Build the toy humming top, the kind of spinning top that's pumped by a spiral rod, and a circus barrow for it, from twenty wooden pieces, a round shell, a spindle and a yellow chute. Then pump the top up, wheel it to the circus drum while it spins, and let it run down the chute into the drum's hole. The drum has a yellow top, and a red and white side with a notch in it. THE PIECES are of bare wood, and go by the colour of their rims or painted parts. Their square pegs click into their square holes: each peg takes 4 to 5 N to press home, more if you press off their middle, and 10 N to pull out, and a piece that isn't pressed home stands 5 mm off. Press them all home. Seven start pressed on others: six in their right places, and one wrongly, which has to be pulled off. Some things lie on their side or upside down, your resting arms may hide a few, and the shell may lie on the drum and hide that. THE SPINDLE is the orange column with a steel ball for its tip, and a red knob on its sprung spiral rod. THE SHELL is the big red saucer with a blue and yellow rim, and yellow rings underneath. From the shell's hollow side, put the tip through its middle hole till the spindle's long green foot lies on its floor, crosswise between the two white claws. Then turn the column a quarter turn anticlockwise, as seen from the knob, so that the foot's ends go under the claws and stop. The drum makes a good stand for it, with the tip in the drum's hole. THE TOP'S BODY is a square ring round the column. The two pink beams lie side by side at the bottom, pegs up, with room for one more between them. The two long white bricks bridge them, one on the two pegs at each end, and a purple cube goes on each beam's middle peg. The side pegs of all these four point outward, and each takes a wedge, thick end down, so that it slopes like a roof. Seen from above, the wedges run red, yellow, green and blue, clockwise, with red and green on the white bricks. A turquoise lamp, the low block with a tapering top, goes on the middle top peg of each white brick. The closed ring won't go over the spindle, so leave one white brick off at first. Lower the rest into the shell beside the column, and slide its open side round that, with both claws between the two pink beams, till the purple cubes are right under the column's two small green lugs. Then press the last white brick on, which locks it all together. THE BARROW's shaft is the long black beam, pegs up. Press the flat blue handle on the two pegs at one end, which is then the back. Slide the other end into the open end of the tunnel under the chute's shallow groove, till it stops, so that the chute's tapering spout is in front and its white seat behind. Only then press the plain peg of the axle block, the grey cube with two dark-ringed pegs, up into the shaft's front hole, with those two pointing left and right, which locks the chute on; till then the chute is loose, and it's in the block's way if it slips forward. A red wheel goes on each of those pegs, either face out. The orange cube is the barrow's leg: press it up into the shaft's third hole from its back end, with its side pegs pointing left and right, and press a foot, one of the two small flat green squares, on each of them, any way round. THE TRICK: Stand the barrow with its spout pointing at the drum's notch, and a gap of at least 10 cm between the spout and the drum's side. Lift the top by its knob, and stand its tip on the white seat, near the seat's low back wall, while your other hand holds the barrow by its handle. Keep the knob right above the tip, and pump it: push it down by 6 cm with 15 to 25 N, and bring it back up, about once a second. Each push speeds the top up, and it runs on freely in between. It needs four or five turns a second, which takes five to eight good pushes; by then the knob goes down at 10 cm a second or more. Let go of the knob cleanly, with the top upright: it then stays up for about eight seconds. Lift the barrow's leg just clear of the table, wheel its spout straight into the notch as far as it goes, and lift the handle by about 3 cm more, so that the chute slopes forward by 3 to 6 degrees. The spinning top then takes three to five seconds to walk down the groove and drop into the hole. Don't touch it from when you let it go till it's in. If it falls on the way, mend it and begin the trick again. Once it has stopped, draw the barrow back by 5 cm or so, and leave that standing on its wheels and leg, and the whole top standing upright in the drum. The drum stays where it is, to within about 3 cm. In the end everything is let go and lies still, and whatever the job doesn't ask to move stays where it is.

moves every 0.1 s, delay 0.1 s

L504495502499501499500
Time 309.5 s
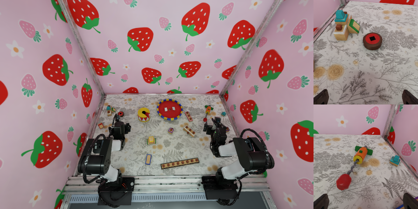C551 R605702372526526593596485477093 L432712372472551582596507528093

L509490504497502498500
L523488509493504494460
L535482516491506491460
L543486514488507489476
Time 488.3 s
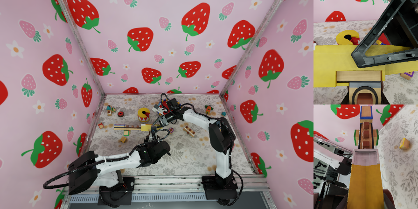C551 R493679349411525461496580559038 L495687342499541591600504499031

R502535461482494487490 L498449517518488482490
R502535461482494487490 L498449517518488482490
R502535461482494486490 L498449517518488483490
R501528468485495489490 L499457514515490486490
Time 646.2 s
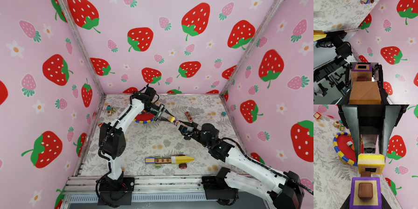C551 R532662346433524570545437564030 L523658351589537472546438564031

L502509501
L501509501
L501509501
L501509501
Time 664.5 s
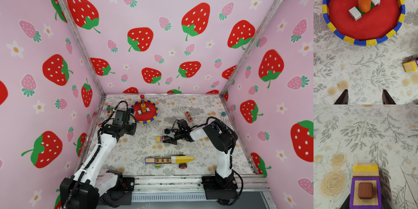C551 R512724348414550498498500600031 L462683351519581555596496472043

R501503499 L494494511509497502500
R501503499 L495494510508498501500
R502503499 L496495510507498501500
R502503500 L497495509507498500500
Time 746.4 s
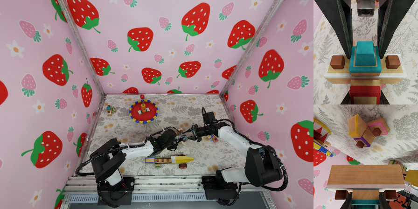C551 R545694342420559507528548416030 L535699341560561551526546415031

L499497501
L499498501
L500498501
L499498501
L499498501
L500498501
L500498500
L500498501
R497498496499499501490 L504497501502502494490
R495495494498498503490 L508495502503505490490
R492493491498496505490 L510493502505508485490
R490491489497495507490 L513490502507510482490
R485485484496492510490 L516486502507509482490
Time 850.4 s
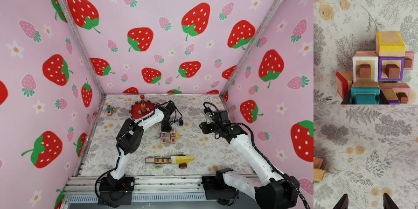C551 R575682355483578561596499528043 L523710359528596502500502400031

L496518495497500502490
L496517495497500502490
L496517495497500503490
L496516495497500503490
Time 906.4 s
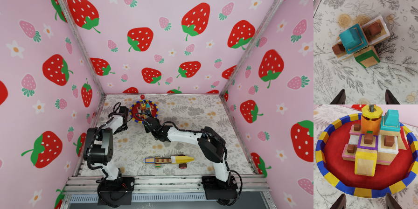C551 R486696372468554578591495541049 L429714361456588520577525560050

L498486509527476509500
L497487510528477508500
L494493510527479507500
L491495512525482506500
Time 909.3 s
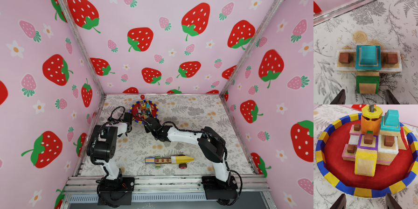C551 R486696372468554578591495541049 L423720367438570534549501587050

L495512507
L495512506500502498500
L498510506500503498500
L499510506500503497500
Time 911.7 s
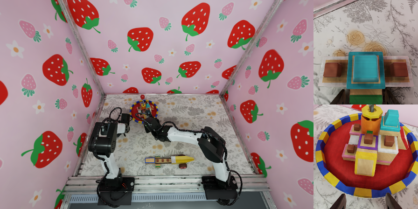C551 R486696372468554578591495541049 L420726369440571536551500586050

hold
hold
hold
L500500500500500500460
L500500500500500500460
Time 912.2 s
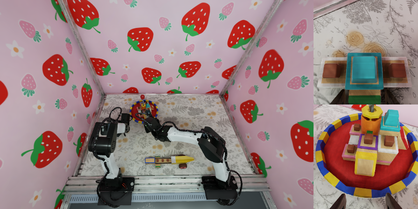C551 R486696372468554578591495541049 L420725369440571536551500586041

L500500500500500500468
L500500500500500500470
L500500500500500500470
L500500500500500500470
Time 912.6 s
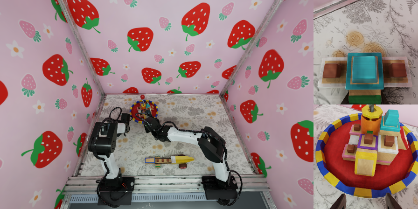C551 R486696372468554578591495541049 L420725369440571536551500586031

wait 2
L500493500
L500486500
L500473504
L500461509
L501442514499503500490
L502430514497506500490
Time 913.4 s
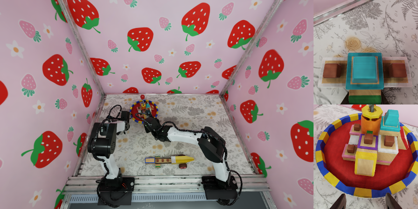C551 R486696372468554578591495541049 L420720372440571536551500586031

L505431507490512498490
L507438499485517497490
L509455491480520496490
L511469486478523495490
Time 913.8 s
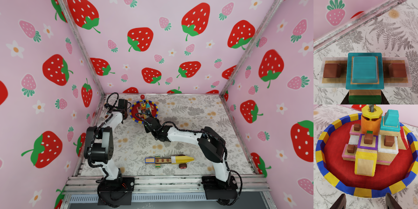C551 R486696372468554578591495541049 L422696380445574540561502579031

L513479485478524495490
L515482486480525494490
L516483489483526494490
L516485492485527493490
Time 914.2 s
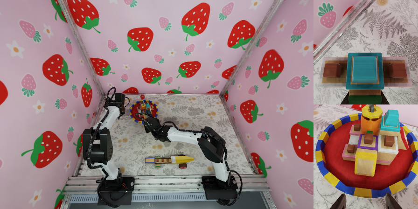C551 R486696372468554578591495541049 L424691379456582536575512565031

L516488493486527493490
L517490495487528492490
L518494496489528492490
L518498497489528492490
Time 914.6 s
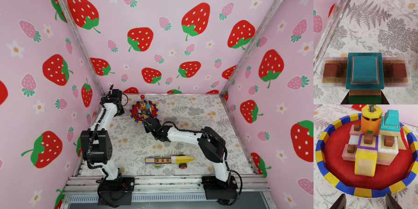C551 R486696372468554578591495541049 L428687379469589535589514543031

L519501498490529492490
L520501500491529491490
L520499501493529491490
L520499501494529491490
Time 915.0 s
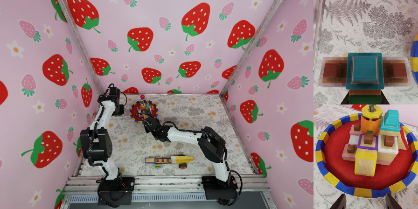C551 R486696372468554578591495541049 L432687379486594532599510514031

L520499501496530490490
L521499501497530490490
L521498502498530489490
L522497503499530489490
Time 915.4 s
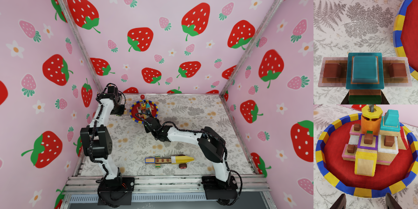C551 R486696372468554578591495541049 L436688380500595530599504487031

L522496504501530489490
L523496503502530488490
L523495503504529488490
L523493503505529487490
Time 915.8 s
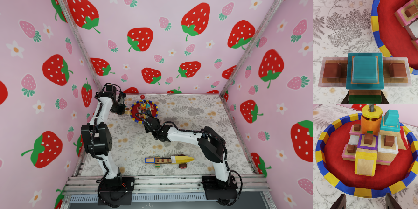C551 R486696372468554578591495541049 L440688383516595528592496461031

L523492503506529487490
L524491504508529486490
L524491504509529486490
L525492504510528486490
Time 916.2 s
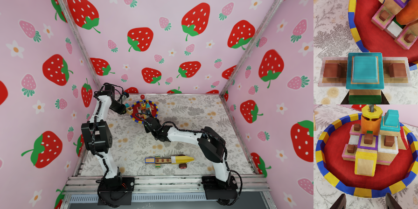C551 R486696372468554578591495541049 L444688385530591527579492439031

L526491505511528485490
L526491505513527485490
L526491506514526484490
L527491507515526484490
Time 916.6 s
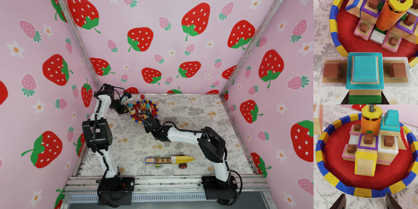C551 R486696372468554578591495541049 L449688386545586525561492421031

L527495510516523485490
L527496511516520486490
L525497509514517487490
L522497504510513488490
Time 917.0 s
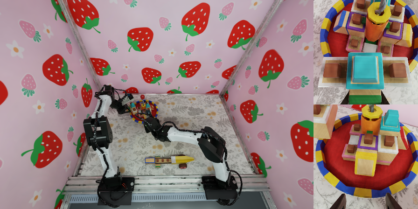C551 R486696372468554578591495541049 L452689389555580526546497411031

L520501500506509489490
L519503498503507490490
L519503498502505491490
L519503499502505491490
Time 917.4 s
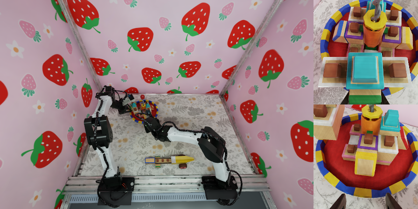C551 R486696372468554578591495541049 L454690391559576527540502409031

L520504498502505491490
L520504498501505491490
L519502497501505492490
L517500496500504492490
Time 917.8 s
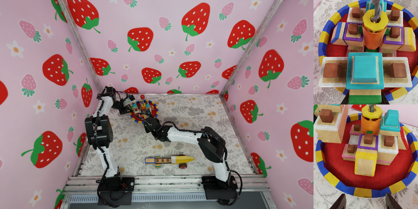C551 R486696372468554578591495541049 L455692392560575528539502408031

L516498495500504492490
L515498495500504492490
L515498494500503492490
L515498494500503492490
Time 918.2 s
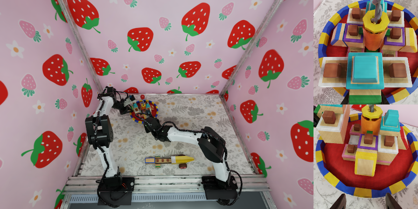C551 R486696372468554578591495541049 L456693392561575528538503408031

L513497495499503493490
L509493498501502495490
L505493499501501496490
L502495500
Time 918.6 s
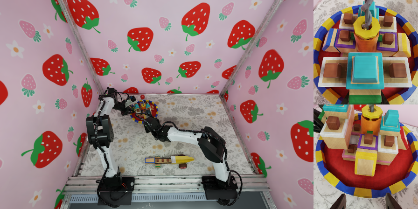C551 R486696372468554578591495541049 L459693391565571525536500407031

L500496500
L499497500
L499498500
L498498500
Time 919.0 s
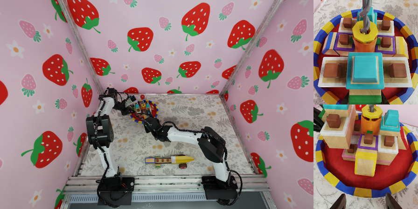C551 R486696372468554578591495541049 L460692391566570525536499407031

L499498500
L499498500
L499498500
L499498500
L499498500
L499498500
L499498500
L502499503500502501490
L505500504500503501490
L506501505500504501490
L508507504499504501490
L509513503497505500490
L509516503496505500490
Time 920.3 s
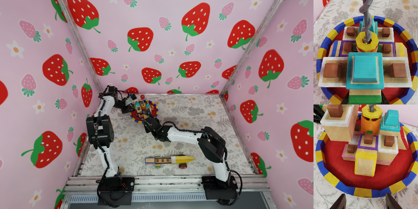C551 R486696372468554578591495541049 L461689392566570526534503406031

L507515503496504500490
L505513501497503500490
L504513499497502500490
L503515500497502500490
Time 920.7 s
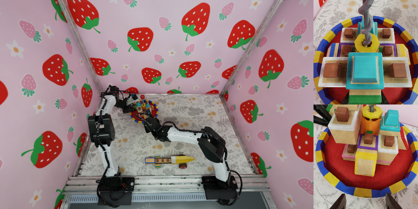C551 R486696372468554578591495541049 L462690393567570524532502405031

L503515500497502500490
L503514500497502500490
L503514499497501500490
L503514500497501500490
L503514500497501500490
L503514500497501500490
L502513500497501500490
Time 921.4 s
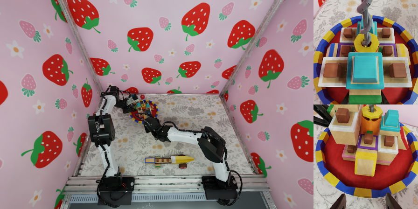C551 R486696372468554578591495541049 L463692393567571523531502405031

L501510500
L500505500
hold
hold
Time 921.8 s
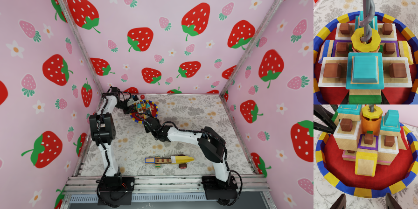C551 R486696372468554578591495541049 L463694393567571521530499405031

hold
L500500499
L500501499
L500503499
L500506499
L500507499
L500507500
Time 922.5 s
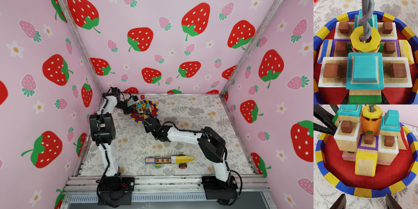C551 R486696372468554578591495541049 L463695393567571521530499405031

L500506501
L500506500
L500506500
L500505500
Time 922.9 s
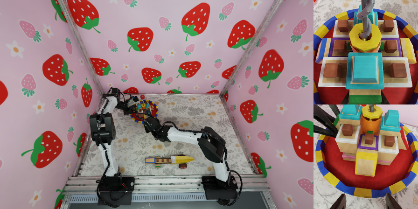C551 R486696372468554578591495541049 L463697393567571521530500405031

L500503500
L500503500
L500503500
L500503500
L500502500
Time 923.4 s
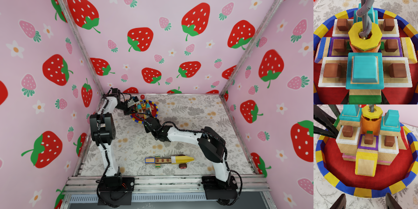C551 R486696372468554578591495541049 L463697393567571521530500405031

L500502499
L500502499
L500502499
hold
hold
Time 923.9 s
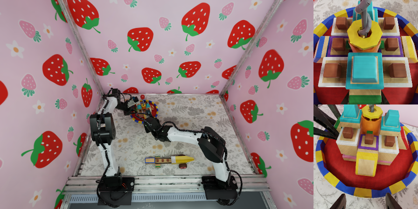C551 R486696372468554578591495541049 L463698393567571521530500405031

hold
L496514496496499503490
L493528492493499507490
L490538489490498509490
L486548483486498512490
L481560477482498516490
L481561476480497516490
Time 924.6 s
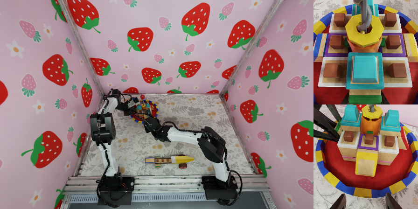C551 R486696372468554578591495541049 L463699393567571521530500405031

L481558476481498516490
L481558476481498516490
L481558476481498516490
L481558476481498516490
L487543483486498512490
L492528490491499507490
L497511496496500503490
L502494501501500499490
L501496501
L501496501
L501497501
L501497501
L501497501
L501497501
L501497501
L501497501
L500497501
L500497501
L500497501
L500497501
L500497501
L500497501501500500520
L500497501501500500520
L500497500501500500518
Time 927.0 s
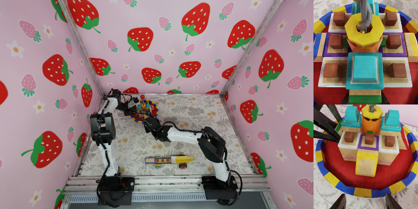C551 R486696372468554578591495541049 L464699393567571521530500405049

L498497501
L497497501
L497497501
L497498501
L498498500
L492491498
L486484495
L478476493
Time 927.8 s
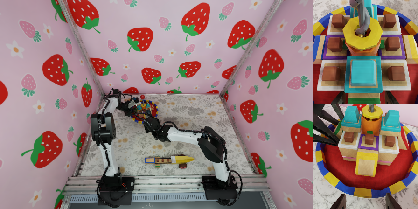C551 R486696372468554578591495541049 L463698393567571521530501405049

L474472489
L477473486
L483476484
L492485485498503499500
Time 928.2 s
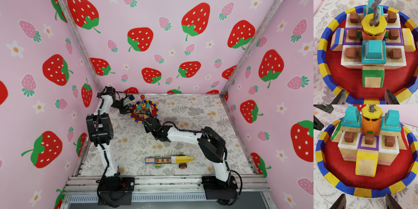C551 R486696372468554578591495541049 L455691393565572524532503405049

L498491488498503498500
L501495490498503498500
L501497492499502498500
L501497494
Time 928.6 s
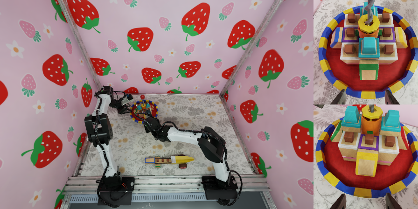C551 R486696372468554578591495541049 L454689391566572522530501405049

L501497495
L500498495
L500498496
L500498497
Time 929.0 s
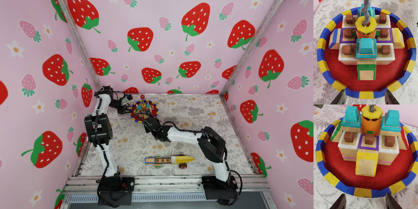C551 R486696372468554578591495541049 L454689390567571521530501404049

L501499498
hold
L500503499
L500503499
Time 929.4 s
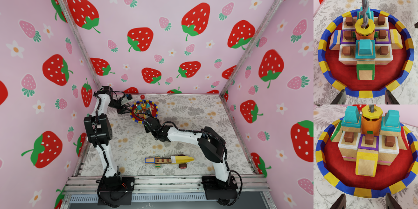C551 R486696372468554578591495541049 L454688390567571522529501404049

L500503499
L500503499
L500502500
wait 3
R514500498500502500500
R530501497500504500500
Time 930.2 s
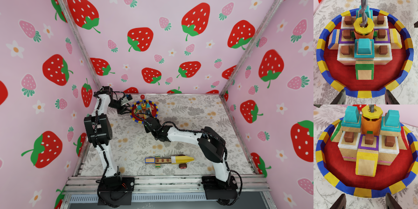C551 R486696371468554578591495541049 L454688390567571521529501404049

R530500496500504500500
R535494505501506502500
R536491514502508504500
R544495516502510503500
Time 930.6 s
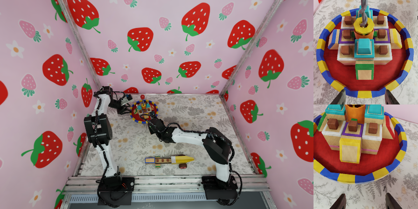C551 R495697370471555578592493539049 L454688390567571521529501404049

R535496514501509502500
R534496513501509502500
R535496513501510502500
R543498514501511502500
